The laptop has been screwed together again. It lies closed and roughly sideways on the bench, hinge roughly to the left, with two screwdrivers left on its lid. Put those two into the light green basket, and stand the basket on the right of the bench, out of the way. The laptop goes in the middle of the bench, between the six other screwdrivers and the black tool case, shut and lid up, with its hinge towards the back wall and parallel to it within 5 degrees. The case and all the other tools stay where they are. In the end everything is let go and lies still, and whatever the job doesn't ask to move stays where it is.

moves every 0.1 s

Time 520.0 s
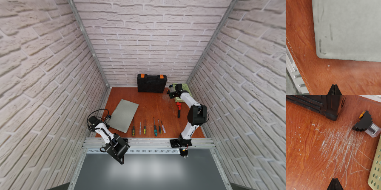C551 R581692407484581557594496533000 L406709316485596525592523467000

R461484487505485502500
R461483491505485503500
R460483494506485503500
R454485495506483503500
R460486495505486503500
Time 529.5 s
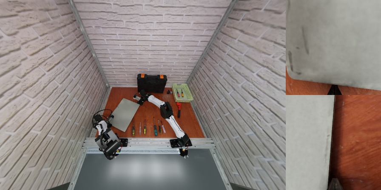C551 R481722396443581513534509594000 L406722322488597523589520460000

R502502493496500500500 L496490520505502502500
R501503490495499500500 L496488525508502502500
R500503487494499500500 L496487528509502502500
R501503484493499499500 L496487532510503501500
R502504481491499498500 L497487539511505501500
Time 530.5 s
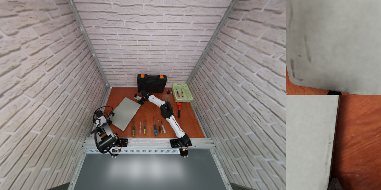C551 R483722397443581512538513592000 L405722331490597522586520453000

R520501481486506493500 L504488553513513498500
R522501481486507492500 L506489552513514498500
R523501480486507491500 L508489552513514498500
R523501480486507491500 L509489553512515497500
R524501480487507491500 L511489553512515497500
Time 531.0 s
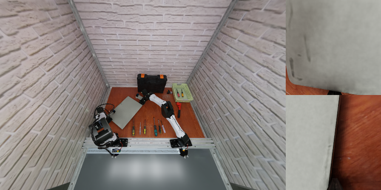C551 R489722397447584510547519586000 L404722340492597523580520444000

R524501480487507490500 L512489553512515496500
R524501480487507490500 L514490551512515496500
R524500479487507490500 L516491550511515495500
R524500479487508490500 L518491550511515495500
R524500479487508490500 L519491550511515495500
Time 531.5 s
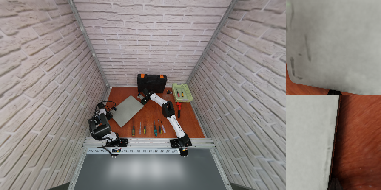C551 R494723396453588507556524579000 L404722350494597524574521436000

R524500479487508490500 L521491549511515494500
R523500479487508490500 L522491548510515494500
R522500479488508490500 L523492547510515494500
R523500479488508490500 L524492547510515494500
R523500479488508490500 L526492546510514494500
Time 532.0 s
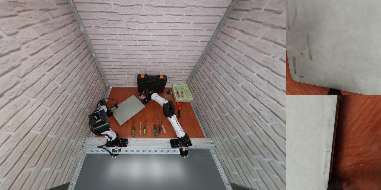C551 R499723394458591505565526572000 L405722358496596526567522429000

R523500478487508490500 L528493545510514493500
R522500478488508490500 L529493544510513493500
R519499480489506491500 L528493538510511493500
R517499480490505492500 L528493536510511493500
R515499481490504493500 L528493534509511493500
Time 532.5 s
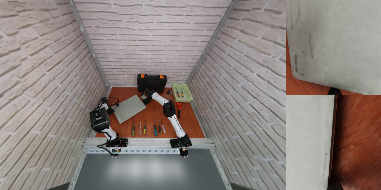C551 R504723392464593501573528563000 L407721366497596529561524425000

R514499482491504494500 L528494533509511493500
R514499482491503494500 L528494532509510493500
R512499484492502495500 L527495528508509493500
R511499484493502495500 L527494528508509493500
R511499485493502495500 L528493529508510493500
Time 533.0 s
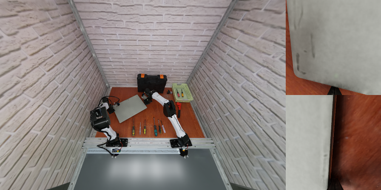C551 R506723391466594499576528558000 L408721369498595530559526423000

R510499486493502495500 L528492529508510493500
R510499486494501496500 L527492527508509493500
R508499487495500496500 L526493525508509493500
R506499488496500497500 L525494523507508493500
R506499488496500497500 L525494522507508492500
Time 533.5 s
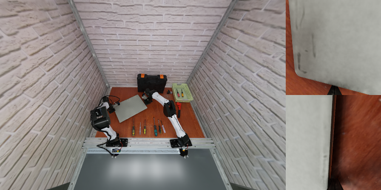C551 R507723391467594498577529557000 L409720370498595531558527423000

R506499488496500497500 L525494522507508492500
R506499489496499497500 L525494522507508493500
R505499490496499497500 L525494522507508493500
R503499492497499498500 L523495519507507493500
R500499495 L521496516506506492500
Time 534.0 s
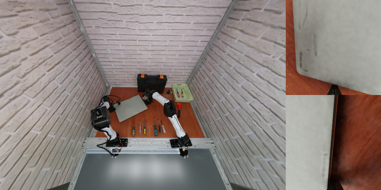C551 R509723388470595495578528555000 L410720373499594533556528422000

R498498498 L520496514505505492500
R497498499 L520496513505505492500
R497498500 L519497512504505493500
R496498501 L518497511504505493500
R495498502 L518497510504505493500
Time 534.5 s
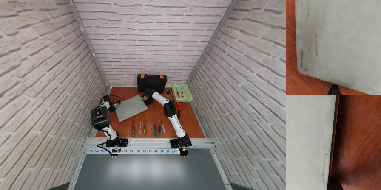C551 R510723387471595493579528555000 L410719374499594534555529422000

R495498502 L518497509504505493500
R495498502 L518497509504505493500
R503488507503499503500 L512498502499506493500
R512479512505499504500 L506499494494507494500
R521468516506500505500 L504500487489508493540
R529457520508501506500 L502502480486507492540
R533448525511502506500 L500505472482506493540
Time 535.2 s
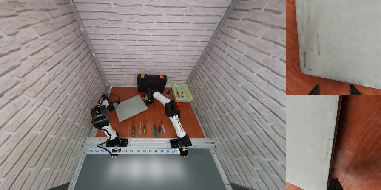C551 R513719386469595492576530557000 L410718374504596529550523416043

R530456525511503504500 L501508471483504494540
R535462519511505502540 L501507472484503495540
R539469511510506500540 L500505474486502496525
R545469508510507499540 L498504476486501497509
R535469516512507499540 L496503480488500498500
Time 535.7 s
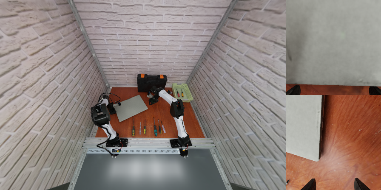C551 R524708385467594496578530556055 L413720369513598515545507411091

R538470517514508498540 L493502483491499500500
R542475511514510496527 L492502485493499501500
R549478503513511494510 L492502486494498501500
R541479510513510495500 L492502487495498501500
R541476513515511495500 L494502489495498502500
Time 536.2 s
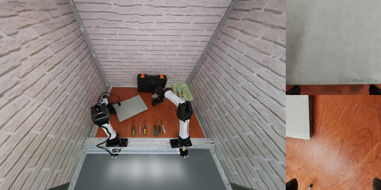C551 R536701380469595503582525552091 L413720367514598511545504411091

R543478511515512495500 L496501492496498502500
R551480504513514493500 L499501496496499502500
R543480510513513494500 L499501497497499502500
R543478511514513494500 L500501500498499502500
R545480508513513494500 L502500501
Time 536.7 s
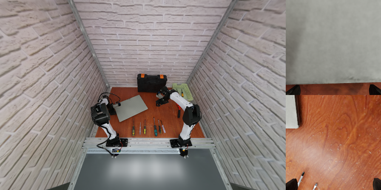C551 R548696376474596512586518547091 L414720366515598509545502411091

R552480501512515493500 L504500503500499501500
R544481506512513494500 L503500503
R543480506512513493500 L504500504
R545481504512513493500 L506500505501499499500
R552482499512515492500 L508500506
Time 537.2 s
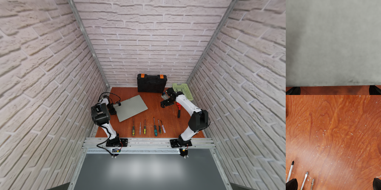C551 R559692371479596518591512540091 L414720366515598509546501411091

R545482503511513493500 L508500506
R544481503511512493500 L514501511501502497500
R545482502511512493500 L519502516502504496500
R539488502508511493500 L524503521501506496500
R529489505508508494500 L529504523501507496500
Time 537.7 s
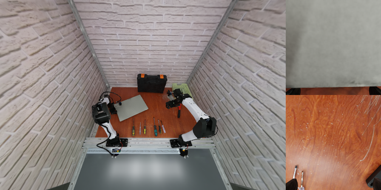C551 R572687366486595527595506530091 L416721369515599508545500411091

R519492510507506495500 L534503527501509496500
R517495510506505495500 L538503528501510495500
R516494511506505495500 L539502528500510495500
R516494511506505495500 L540501526500510495500
R514493510506504496500 L541501524500510496500
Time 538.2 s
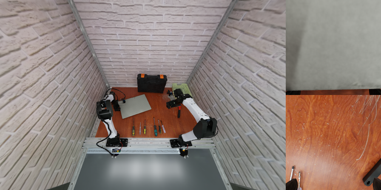C551 R574687367488595528596503528091 L426722380516598506534500406091

R510494509505503497500 L542501522499511496500
R505495506504502499500 L543501521499511496500
R501498504 L543502520499511496500
R500499502 L544502518499511496500
L545502516498510496500
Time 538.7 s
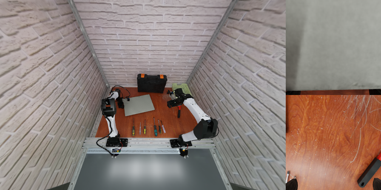C551 R576685369491594533597500526091 L436722388517598505524500403091

L545502515498510496500
L546502513498510496500
L547503511498510496500
L548503510498510496500
L548503508498509496500
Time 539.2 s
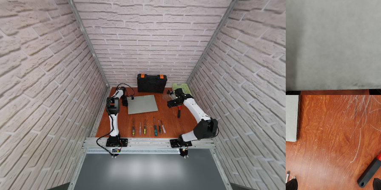C551 R576685369491594533597500526091 L449722396517598503513500401091

L548503507498509496500
L549502505498508496500
L549502505498508496500
L550502503498507496500
L550501502498507496500
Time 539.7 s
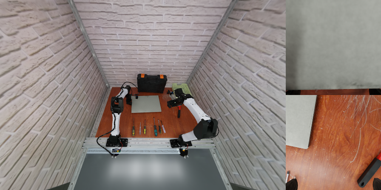C551 R576685369491594533597500526091 L460722401518598502505501400091

L547500501498505496500
L544499500499505496500
L537497499500503496500
L532496499500503496500
L525497498500502496500
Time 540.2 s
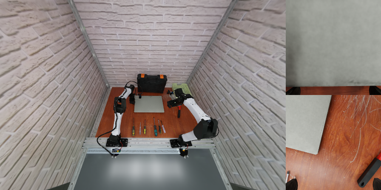C551 R576685369491594533597500526091 L471720403519598502500502400091

L520499498500501497500
L510500498500501498500
L503500499499501500500
L498501499
L498501499499500501500
L494502499
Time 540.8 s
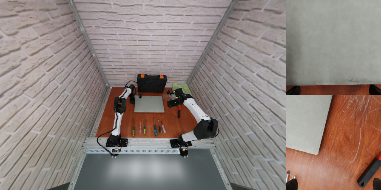C551 R576685369491594533597500526091 L471720402519598501499502400091

L491502499500500502500
L488502499
L487502499499500503500
L485501499499499504500
L483501500500499504500
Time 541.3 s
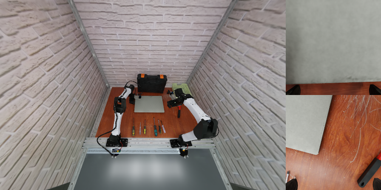C551 R577685369491594533597500526091 L470720402519598501498501400091

L484501500500499504500
L486501500500499504500
L488501500500499504500
L489501499500499504500
L489501499500499504500
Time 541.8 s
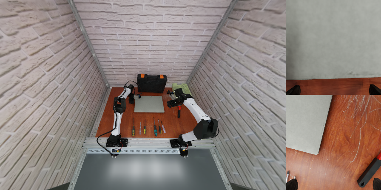C551 R577685369491594533597500526091 L469720402518598501498501400091

L489501499500498504500
L491500500500499504500
L493499500500499503500
L497498500
L499497500
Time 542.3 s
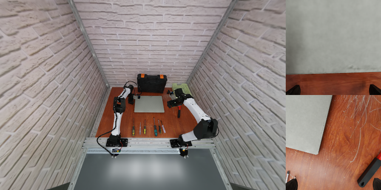C551 R577685369491594533597500526091 L466721402515599500499500400091

L500497501
L501497501
L501497501
L501497502
L501497502
L501497502
L501498502
L501498502
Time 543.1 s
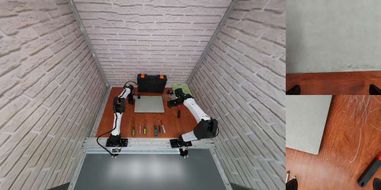C551 R577685369491594533597500526091 L466721402514599500499500400091

L501498501
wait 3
L496488494
L491476488
L483458478
L477444470
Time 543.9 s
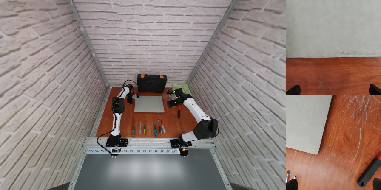C551 R577685369491594533597500526091 L463713399514599502500502400091

L478447469
L481456469
L490480476496502500500
L496498482494502500500
L499507488495502500500
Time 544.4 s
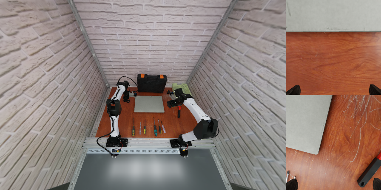C551 R577685369491594533597500526091 L457697393514599504501504400091

L500508491496502500500
L500508493496502500500
L501505495497502500500
L501504496
L501504497
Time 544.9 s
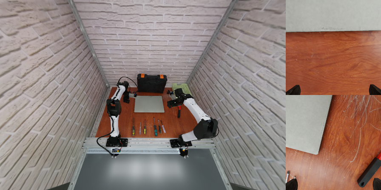C551 R577685369491594533597500526091 L457698392514599502499502400091

L501504498
L501504498
L501503499
L501503499
L501502500
L501502500
L501502500
L501502500
hold
L500502500
L500502500
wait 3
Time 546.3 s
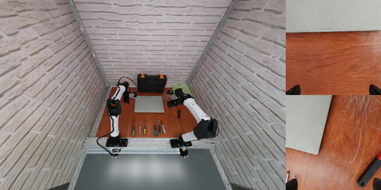C551 R577685369491594533597500526091 L457699391514599501499501400091

hold
hold
hold
hold
hold
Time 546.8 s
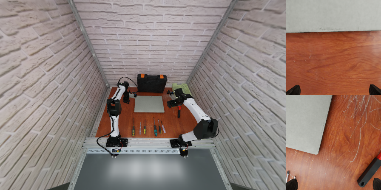C551 R577685369491594533597500526091 L457699391514599500499501400091

hold
hold
hold
hold
hold
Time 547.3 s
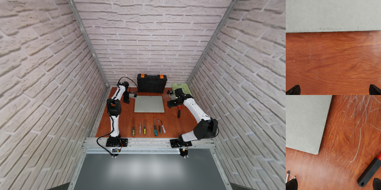C551 R577685369491594533597500526091 L457699391514599500499501400091

hold
hold
hold
hold
hold
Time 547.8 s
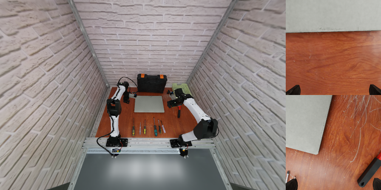C551 R577685369491594533597500526091 L457699391514599500499501400091

done
